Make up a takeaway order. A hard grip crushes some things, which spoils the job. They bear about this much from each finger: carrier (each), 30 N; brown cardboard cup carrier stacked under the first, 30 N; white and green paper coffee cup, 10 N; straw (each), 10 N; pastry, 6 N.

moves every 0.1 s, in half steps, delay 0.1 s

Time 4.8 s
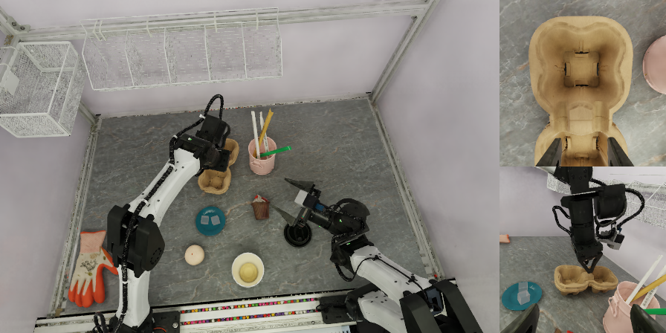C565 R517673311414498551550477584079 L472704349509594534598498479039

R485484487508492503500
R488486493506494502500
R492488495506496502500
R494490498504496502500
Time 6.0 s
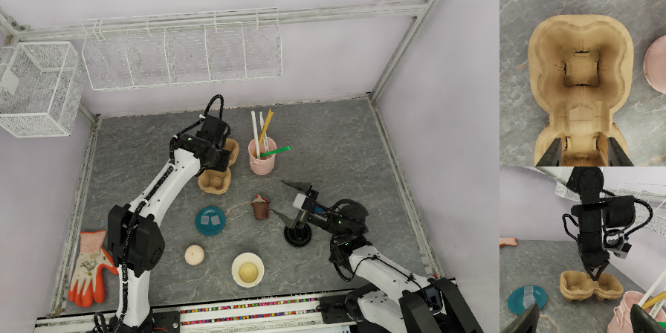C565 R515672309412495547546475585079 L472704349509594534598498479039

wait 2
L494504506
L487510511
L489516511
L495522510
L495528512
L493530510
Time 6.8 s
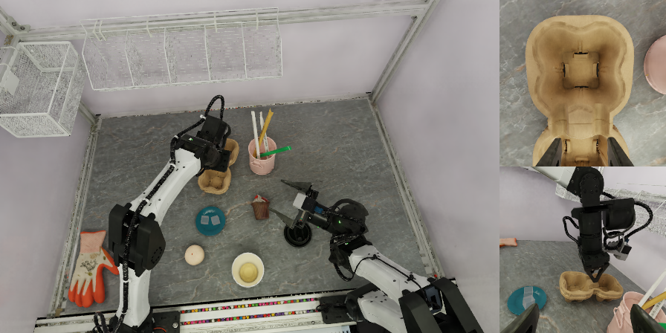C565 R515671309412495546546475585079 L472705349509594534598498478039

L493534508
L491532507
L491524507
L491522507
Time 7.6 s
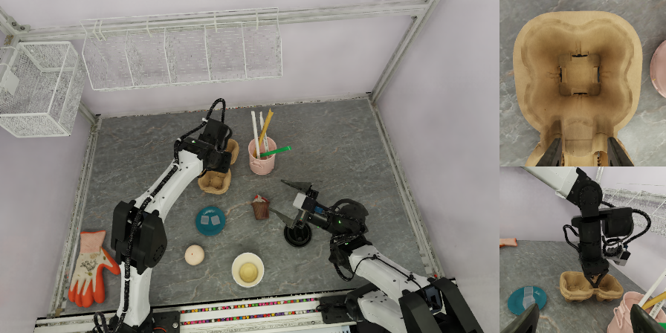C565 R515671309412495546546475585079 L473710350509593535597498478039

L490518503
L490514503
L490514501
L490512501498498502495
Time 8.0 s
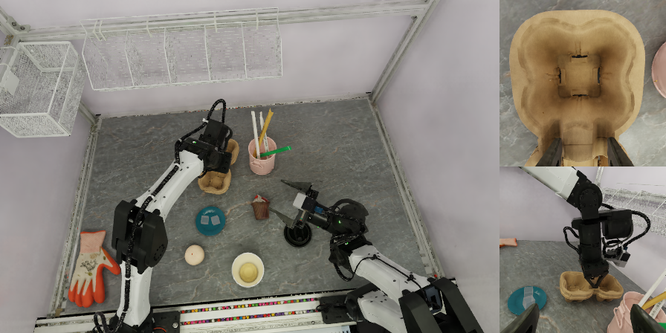C565 R515671309412495546546475585079 L473710351509593535597498478039

L490512501498498502495
L490510501498498500494
L494508500498498500494
L498504500500498500494
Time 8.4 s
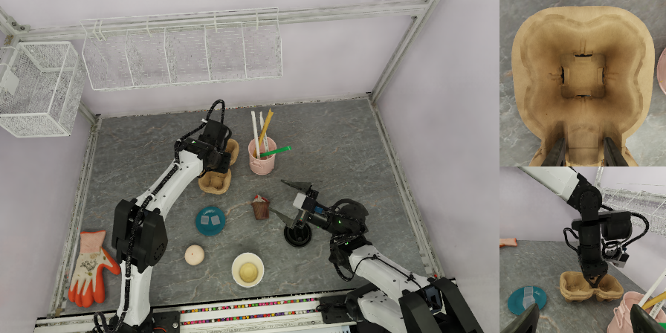C565 R515671309412495546546475585079 L472712351509594534598498478032

L500502500500500500494
L500502500500500500495
L500502500500500500495
L500502500500500500507
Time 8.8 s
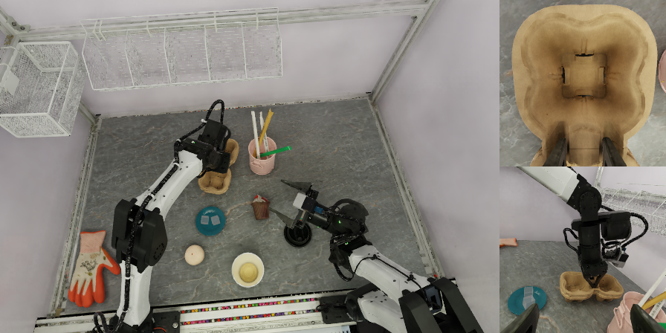C565 R515671309412495546546475585079 L472712351509594534598498478031

hold
hold
hold
R489502511500496502500 L500484500
R480506521500492504500 L500466500
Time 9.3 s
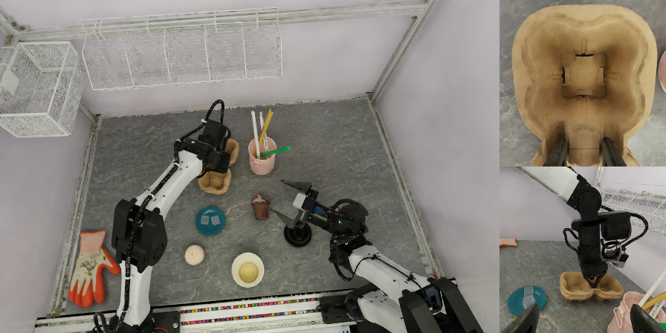C565 R515672309412495546546475585079 L472712351509594534598498478031

R463508535502484506500 L500450498
R453502539503478508500 L500434498
R464490523507482509500 L500426498
R480484504508486507500 L498424496
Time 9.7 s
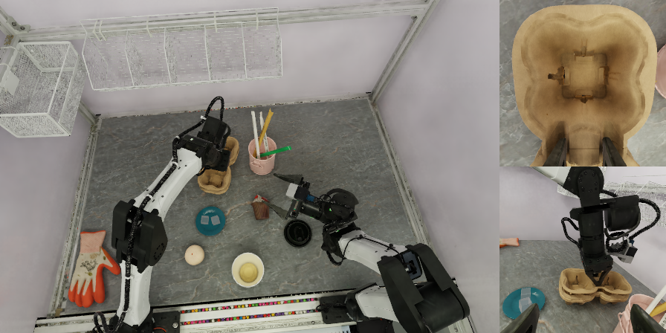C565 R510675316409496542541478588079 L472707351509594534598498478031

R491482489508492505500 L499426490498498498500
R493490489506494504500 L499430484498498494500
R494494494 L507436466496500480500
R494496496 L514432453494504467500
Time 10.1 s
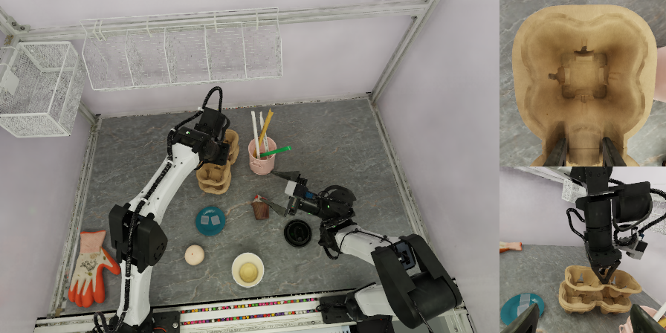C565 R509673316408492538539477589079 L472699352511593535598497478031

R496502498 L524418442497506454500
R498504498 L534394442504506444500
L548380451511508437500
L559382462513510435500
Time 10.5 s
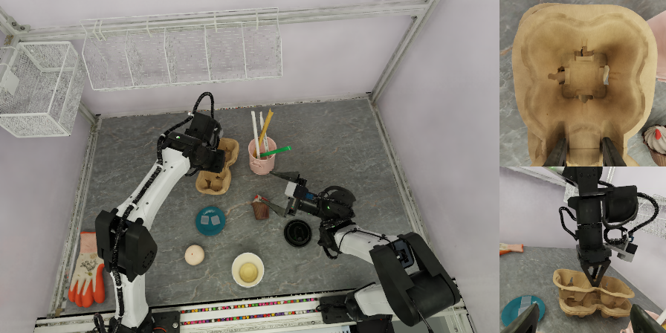C565 R508673315407491537538476589079 L473697342527593527595479478031

L562394471509510432500
L564404475507512432500
L564408479505512432500
L566402481505514432500
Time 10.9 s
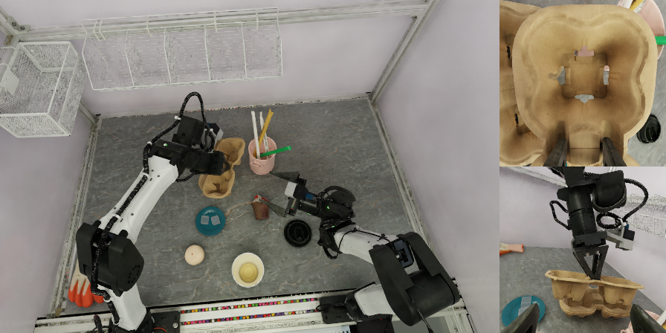C565 R508673315407491537538476589079 L480690337552582524585454475031

L567394487505514432500
L567390489505516432500
L565388489505516432500
L563392487505516432500
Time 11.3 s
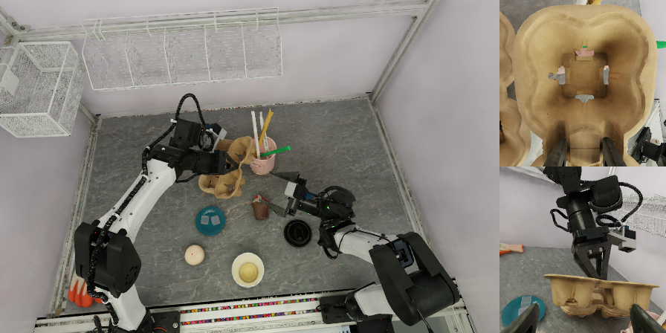C565 R508673315407491537538476589079 L488686336573566519568431475031

L559396484505516434500
L555398482507516438500
L549396484508514446500
L537400485511512459500
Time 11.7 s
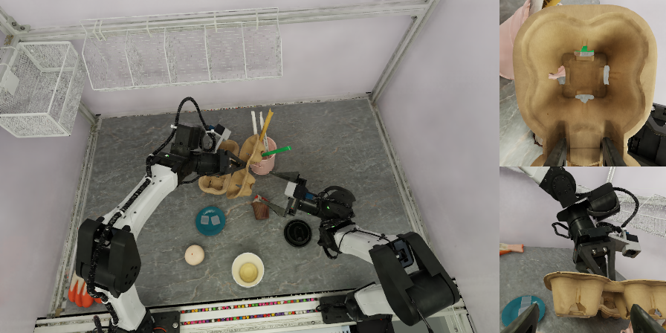C565 R508673315407491537538476589079 L494683335588546514548415478030

L533398484513514465500
L528404480514516469500
L528408476512516471500
L524418474510516473500
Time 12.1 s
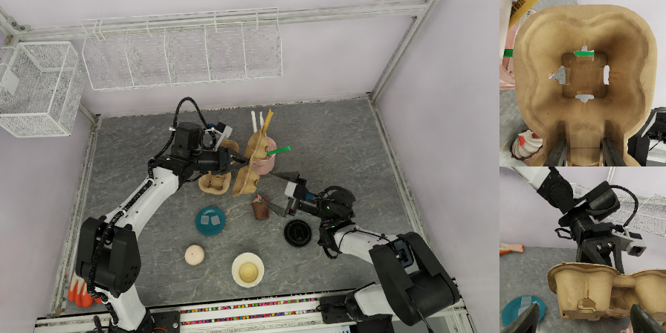C565 R508673315407491537538476589079 L497678335593534513536410477030

L524420474510518475500
L526420472510518475500
L522426474512516479500
L518436477511512483500
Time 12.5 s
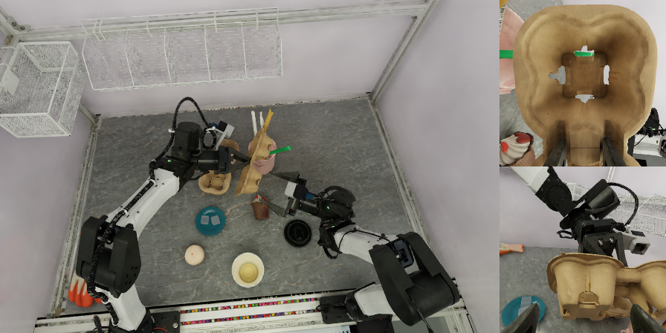C565 R508673315407491537538476589079 L499674334596526509527407476030

L514442479511510487500
L511444481511510489500
L511444481511510491500
L509446481511510493500
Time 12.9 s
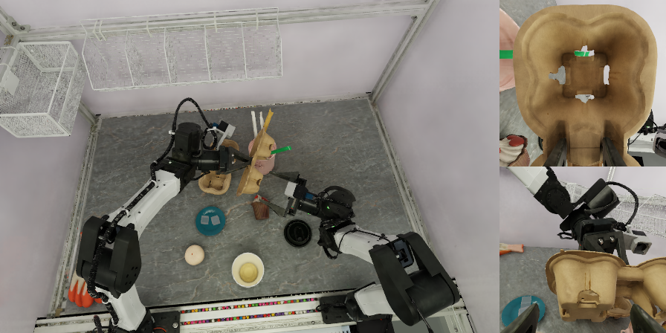C565 R508673315407491537538476589079 L500674334597523508524406476030

L509448485511508493500
L505452490510504495500
L502460496508502497500
L500474500506500498500
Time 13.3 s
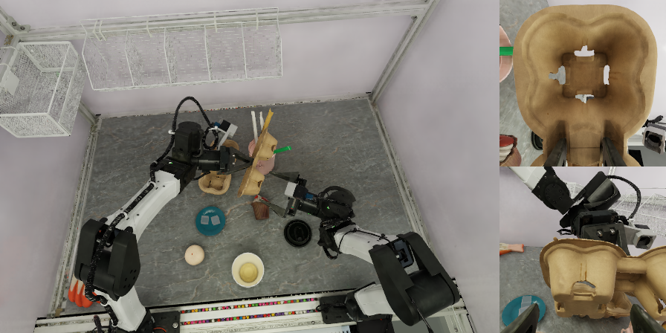C565 R508673315407491537538476589079 L501669331598520505521406473030

L500492502
L500508502
L500512502
L500512502
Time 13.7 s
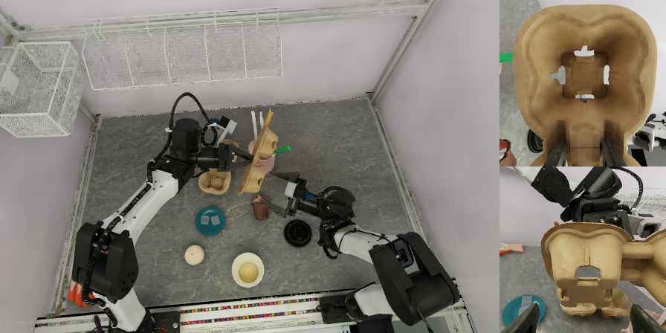C565 R508673315407491537538476589078 L501665331598519505520407470030

L500510502
L500512502
L500510502
L500510502
L500510502
L500508502
L500508502
L500508502
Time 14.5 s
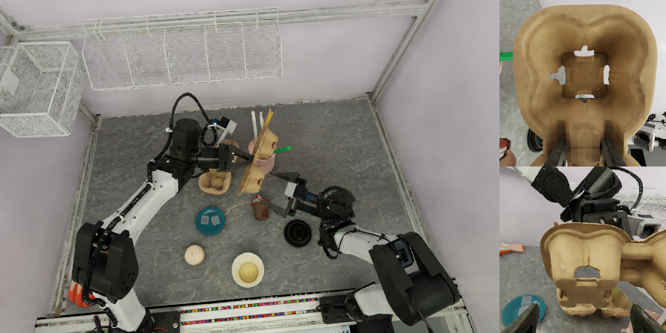C565 R508673315407491537538476589078 L501666331598519505520407470030

L500508504
L500508504
L500508502
L500506502
R498498500498502500500 L500506502
R494498500498506500500 L500506502
R492496497500508502500 L500506502
R494490498502510504500 L500506502
R496484504504510504500 L500506500
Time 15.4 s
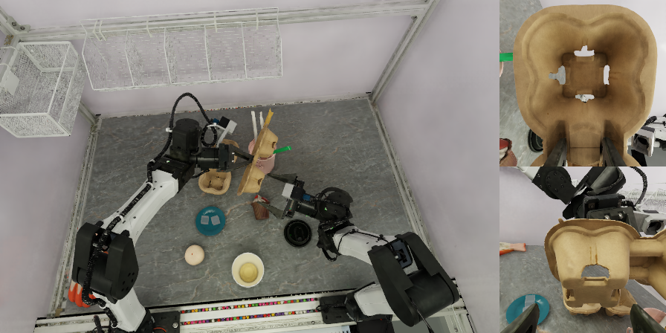C565 R506675314407493537538478590078 L501666331598519505520407470030

R495478510506508504500 L500506500
R487476513506506504500 L500506500
R477474518506506504500 L500504500
R474474520506504504500 L500504500
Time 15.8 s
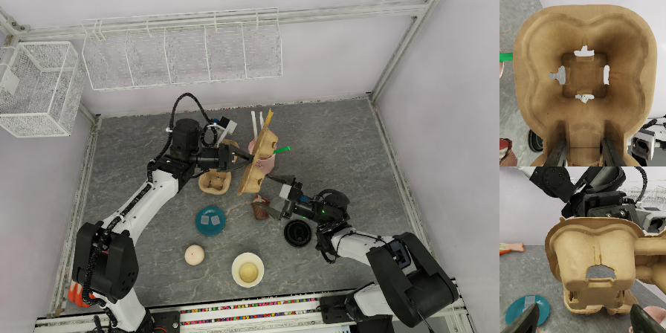C565 R505675314408493539539479590078 L501666332598520505520407470030

R478476522506506504500
R487478519506506502500
R491478517506504502500
R493478516508504503500
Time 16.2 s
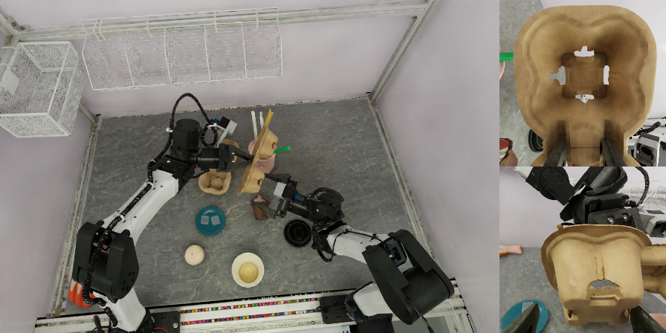C565 R502675315408493540540480589078 L501666332598520505520407470030

R493478514508502503500
R495480512508502503500
R495478512508502503500
R497478512508502503495
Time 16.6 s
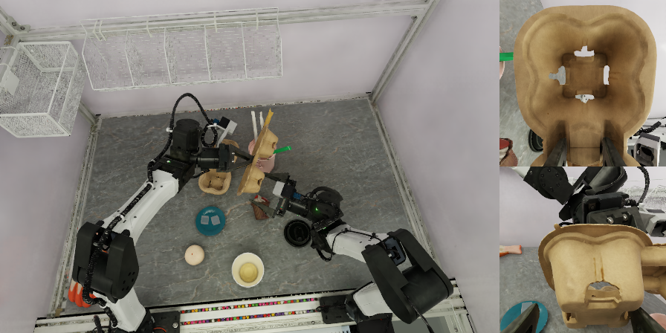C565 R502675316408493540540480589078 L501666332598520505520407471030

R497476512508502503495
R497480508506502502494
R500490506504502502494
R500496502502502500494
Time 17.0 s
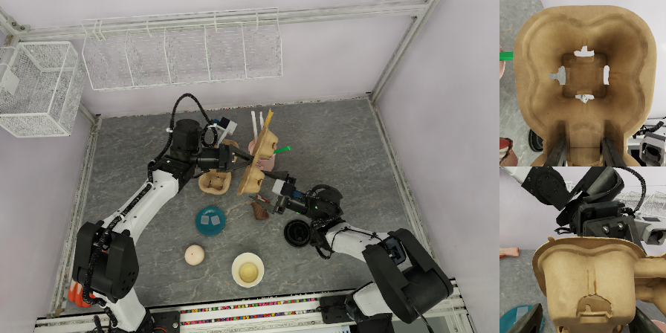C565 R501672317409491540541478589072 L501667332598520505520407471030

R500496500502502500494
R500496500502500500494
R500496498502500502494
R498496498502498502494
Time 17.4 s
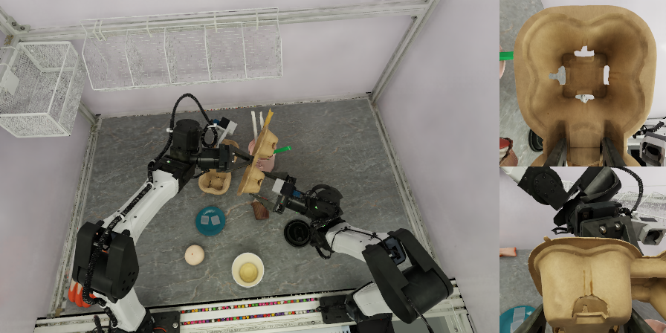C565 R501672318409491541542478588063 L501667331598520505520407471030

R498496496502498500494
R498496496502498500494
R500498498502498500495
R500496498502500500507
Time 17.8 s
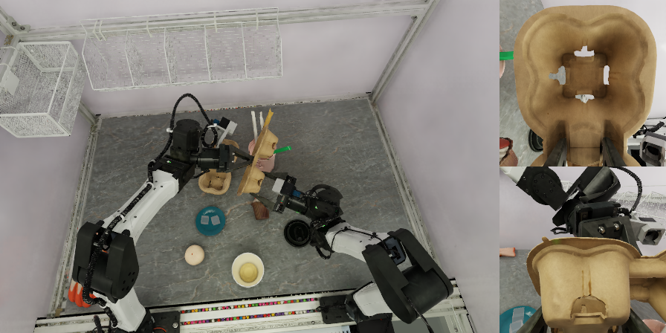C565 R501672318410491542543478588061 L501667331598520505520407471030

L500498502500500498514
L500500502500500498509
hold
hold
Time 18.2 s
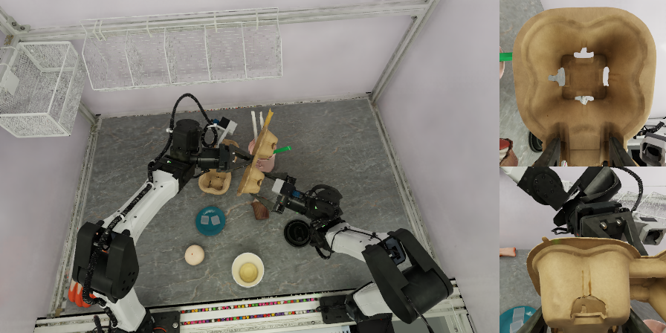C565 R501672317409491541542478588061 L501667332598519505520407470040

hold
hold
hold
L476496498
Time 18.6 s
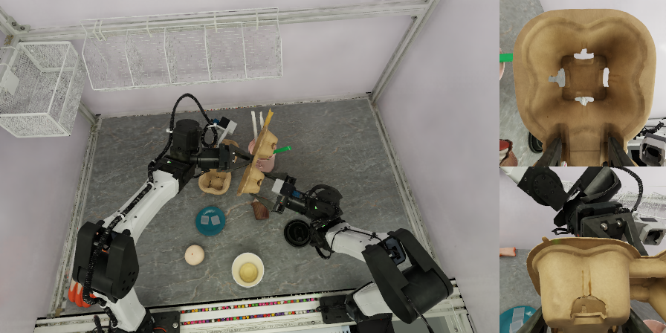C565 R501672317409491541542477588061 L501666332598519506520407470039

L454492499
L436486495500500500500
L420480492
R508498499500504494500 L428476477510492499500
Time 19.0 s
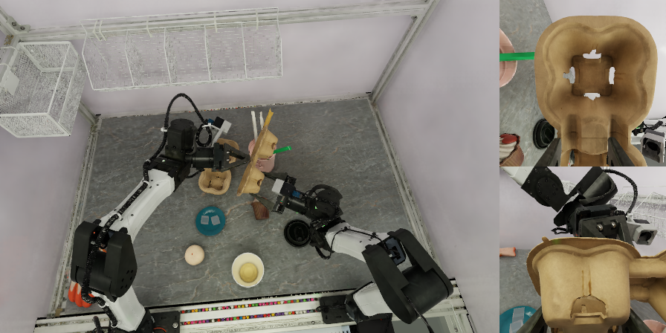C565 R501672317409491541542477588061 L495668333598520507521406472039

R516498499499508488500 L441468459520488497500
R528498498500512472500 L455458434533482490500
R538508497497516460500 L459442435547474485500
R550516500492514447500 L456438441553466484500
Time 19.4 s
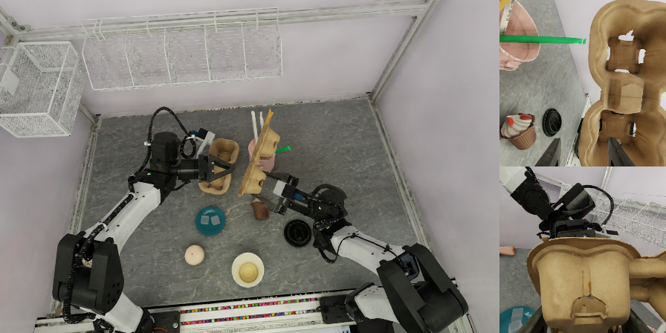C565 R503667315409493542542471586061 L486672326597519513522406474039

R562524509489514439500 L453432456555460482500
R571532513483510435500 L452430466557458482540
R578544506477504432500 L450432466557456482540
R586558500471500432500 L448434466555456482522
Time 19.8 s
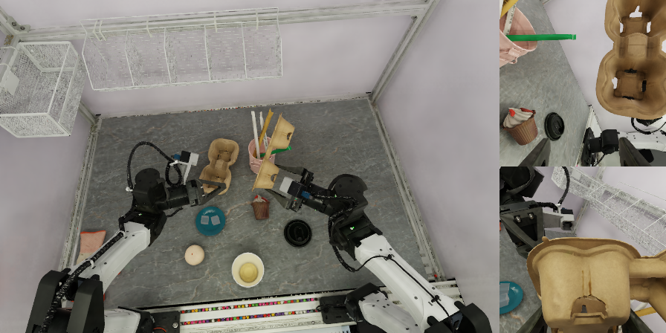C565 R512658317414510550541455579061 L480672314595510531522410462068

R591562495469496434500 L449434464555456482500
R565564483470494450500 L459434481547464483500
R563568483470492452500 L456434477547466483500
R567578489468492451500 L452438468548464481500
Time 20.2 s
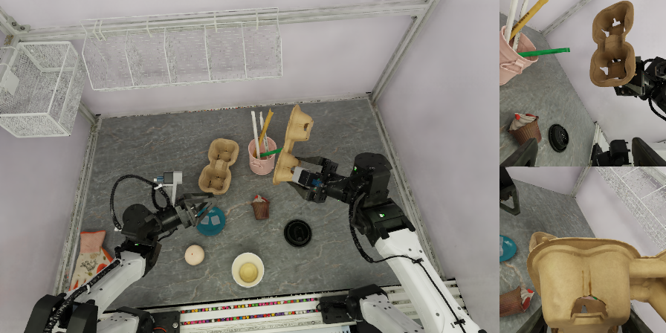C565 R525659320423535553531448580061 L474671306589498546524416451080

R559566494473494460500 L456446469541470483500
R564566501475496460500 L469442486533478486500
R566572503473496456500 L480438503529484490500
R556564504477496462500 L484448505523488494500
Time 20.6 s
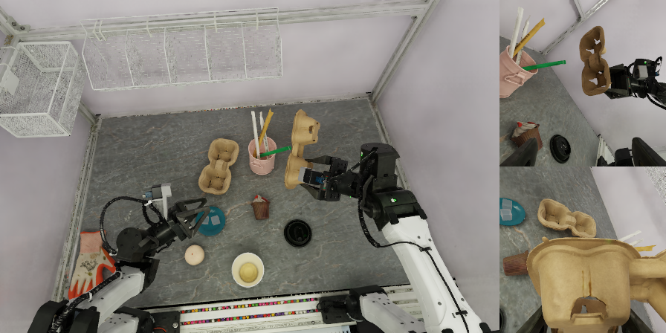C565 R534664322431554549519449584061 L470669301583488554525421444080

R562570509475496458500 L486458505516490495500
R564574507473494454500 L488464503514492497500
R554562506477496464500 L488466503512492497500
R558570506475496460500 L490472503510492497500
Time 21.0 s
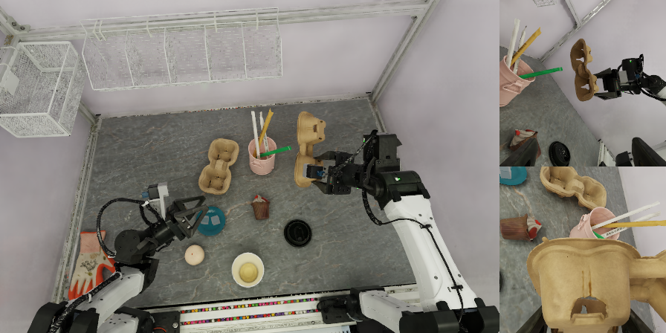C565 R543670326443569545508450586061 L469666302582485555525423441080

R562576505473494456500 L494482504508496499500
R567580515470492450500 L498492506
R573586517468490447500 L500498504
R569590511468490445500
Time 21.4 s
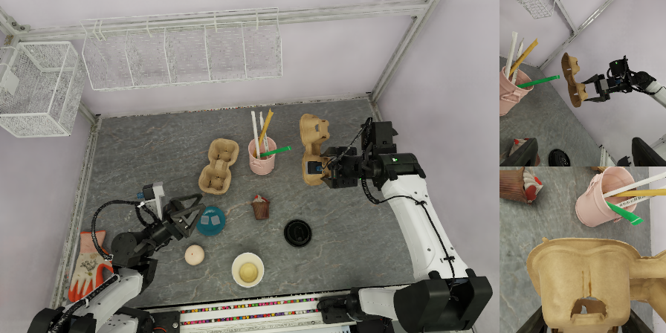C565 R550678331457581539496455589061 L468663302580482557526425439080

R566588507468488443500
R562588505468488441500
R562586509468488441500
R556588506468488441500
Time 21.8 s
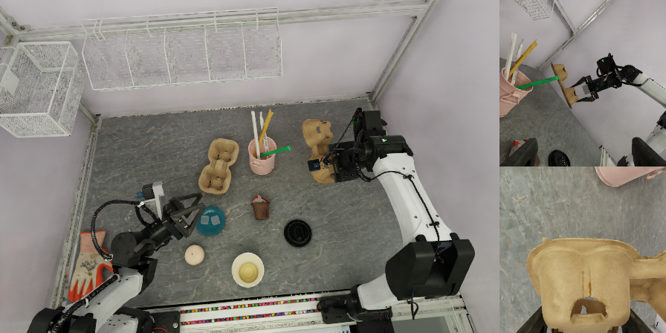C565 R559688338479593531482465592061 L468663302580481557526425439080

R554588502470488444500
R550584496472490448500
R547578493474490452500
R540574495475490456500
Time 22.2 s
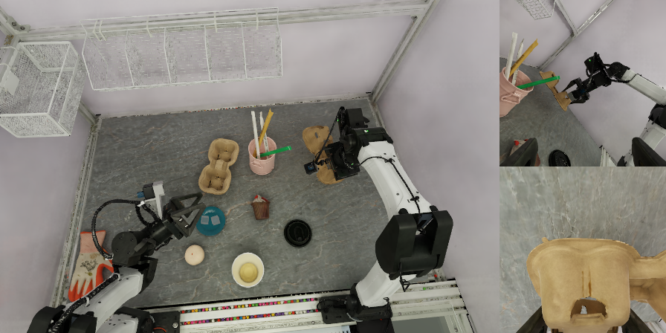C565 R565699342501597523470479593061 L468663302580481557526425439080

R532570496477488460500
R525556490478490470500
R521552484480494478500
R517548481483496485500
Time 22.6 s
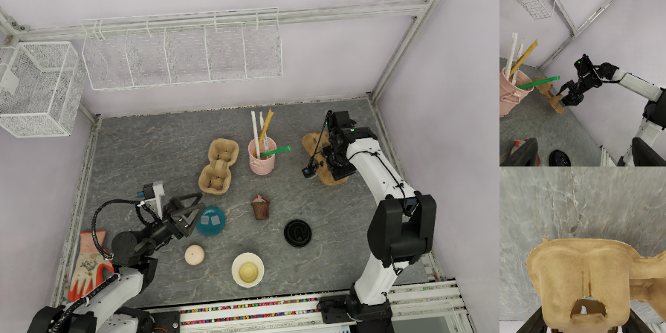C565 R568706344515597519463488592061 L468663302580482557526425439080

R514550479483496489500
R510552473481496491500
R509558465477496492500
R509560461475498492500
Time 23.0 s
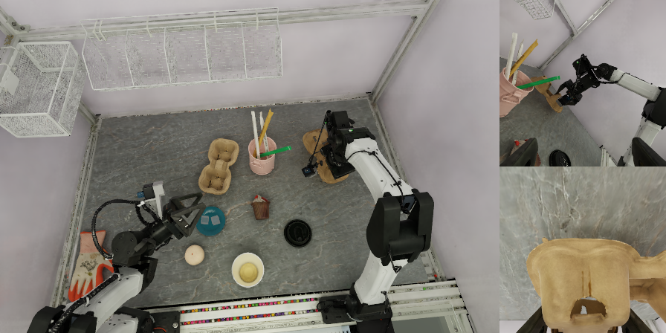C565 R568708347517596522461486591061 L468663302580482557526425439080

R509562461475498492500
R509562459477498492500
R509562459477498492500
R509554459477498492500
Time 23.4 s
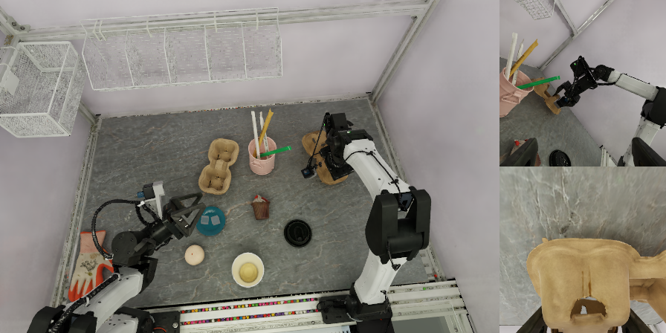C565 R568711347517596521461487591061 L468663302580482557526425439080

R507546460477498492500
R507542460477498492500
R507542458476498494500
R509542457476500494500
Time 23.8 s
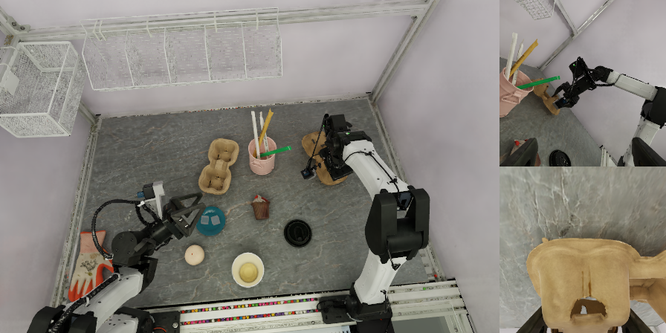C565 R568712347517596522461487591061 L468663302580482557526425439080

R509542457476500494500
R509538461478500494500
R506524470484500495500
R503508482490500497500
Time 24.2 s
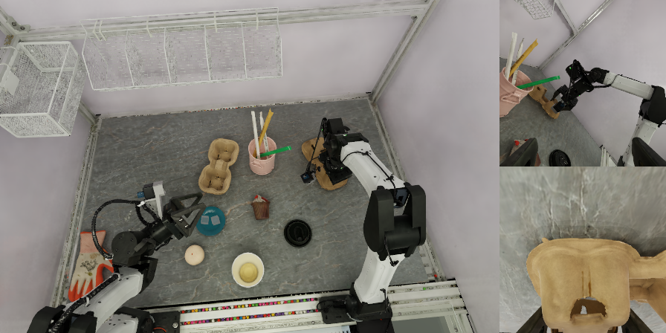C565 R569717343519597514461495592061 L468663302580482557526425439080

R503500492
R500498494
R500498494
R500498494
R500498494
R500498494
R500498496
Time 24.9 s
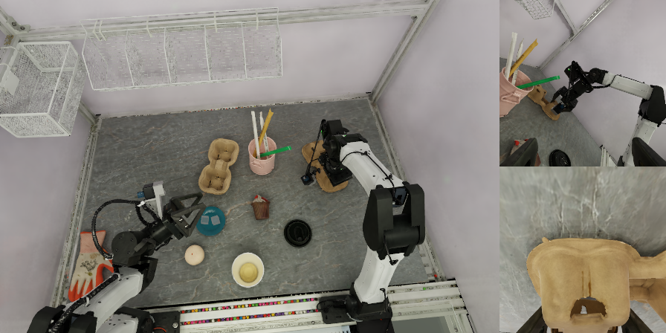C565 R569717342520597513461496592061 L468663302580482557526425439080

hold
hold
R500498506
R500498506
